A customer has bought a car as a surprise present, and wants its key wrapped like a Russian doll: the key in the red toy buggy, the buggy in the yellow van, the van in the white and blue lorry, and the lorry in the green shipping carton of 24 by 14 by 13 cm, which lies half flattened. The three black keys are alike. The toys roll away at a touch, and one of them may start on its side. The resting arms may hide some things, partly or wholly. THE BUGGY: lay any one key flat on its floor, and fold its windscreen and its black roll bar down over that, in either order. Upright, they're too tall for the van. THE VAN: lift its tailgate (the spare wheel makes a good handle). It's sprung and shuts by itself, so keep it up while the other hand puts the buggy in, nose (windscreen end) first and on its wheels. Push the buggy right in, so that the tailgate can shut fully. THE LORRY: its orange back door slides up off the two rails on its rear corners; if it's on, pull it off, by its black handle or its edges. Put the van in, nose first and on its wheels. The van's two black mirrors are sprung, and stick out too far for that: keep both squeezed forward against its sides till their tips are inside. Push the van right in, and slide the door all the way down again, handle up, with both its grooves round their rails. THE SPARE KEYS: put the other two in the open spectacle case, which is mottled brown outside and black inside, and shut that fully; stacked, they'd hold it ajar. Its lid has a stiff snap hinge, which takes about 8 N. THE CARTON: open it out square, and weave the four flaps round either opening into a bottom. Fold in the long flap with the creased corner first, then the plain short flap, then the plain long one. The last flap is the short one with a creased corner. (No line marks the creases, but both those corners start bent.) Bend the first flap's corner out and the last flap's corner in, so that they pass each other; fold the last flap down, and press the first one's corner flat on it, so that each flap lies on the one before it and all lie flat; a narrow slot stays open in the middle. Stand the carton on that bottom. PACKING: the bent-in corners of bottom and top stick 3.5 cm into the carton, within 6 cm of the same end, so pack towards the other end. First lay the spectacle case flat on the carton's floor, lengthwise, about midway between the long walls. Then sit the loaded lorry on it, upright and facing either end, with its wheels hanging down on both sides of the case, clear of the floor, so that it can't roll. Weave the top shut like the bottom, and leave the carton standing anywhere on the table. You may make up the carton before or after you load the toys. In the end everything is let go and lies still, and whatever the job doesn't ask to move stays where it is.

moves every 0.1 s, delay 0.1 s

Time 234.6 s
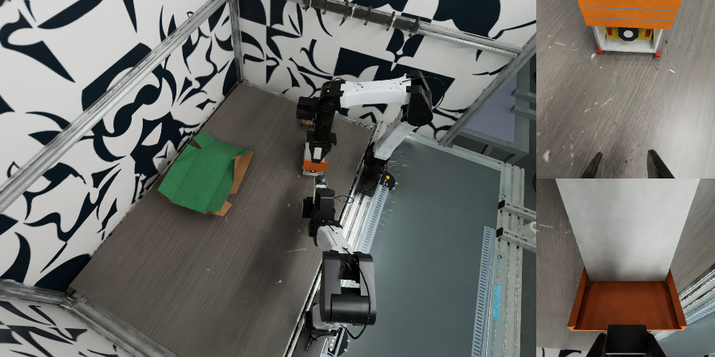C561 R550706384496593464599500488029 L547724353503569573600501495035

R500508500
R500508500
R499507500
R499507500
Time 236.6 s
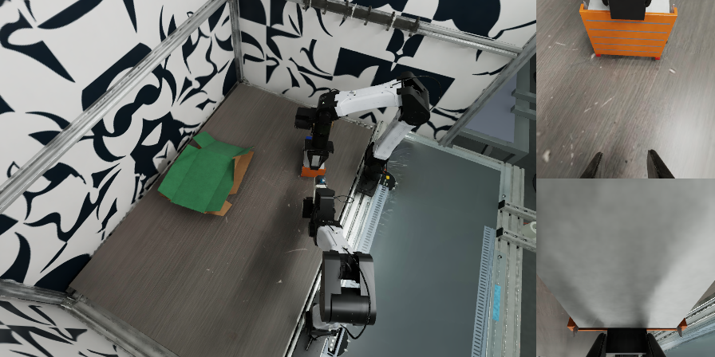C561 R550717383496593463599500488029 L547724353503569573600501495035

R500501502
R500501502
R500501502
R500501502
R500501502
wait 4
R500500502501500500526
R500500501501500500526
R500500500500500500519
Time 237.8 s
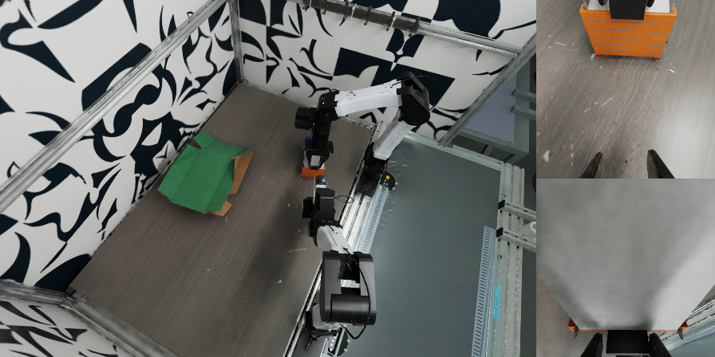C561 R549717384496593464599500488044 L547724353503569573600501495035

R501499498
R502499497
R502498496
R503483496 L491498499501492496500
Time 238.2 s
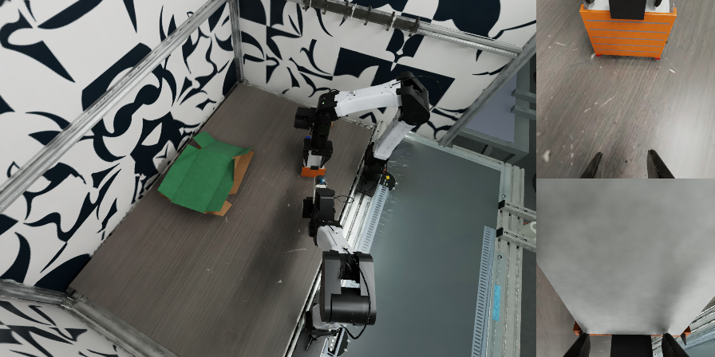C561 R549718385495594466599501488054 L547724353503569573600501495035

R503468496 L482496498502485492500
R503454496 L474495496504479489500
R503445495 L470494496505476487500
R507459494 L468493497506474486500
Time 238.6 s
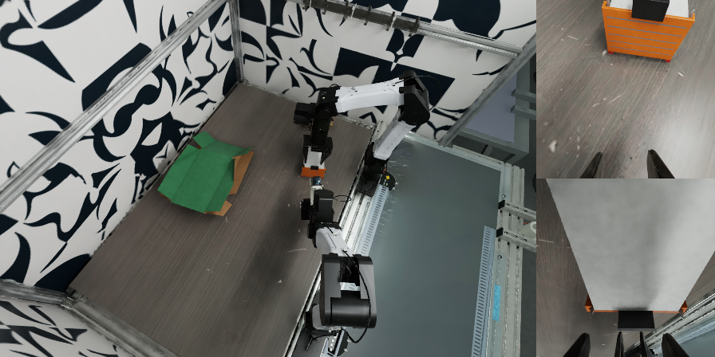C561 R548711385495594466599501488054 L544724352499568573600495506035

R511474493497500498500 L469491499507474485500
R512487493497500497500 L469490500508473485500
R509490494497500498500 L469490499509473485500
R506490495 L469490499509473485500
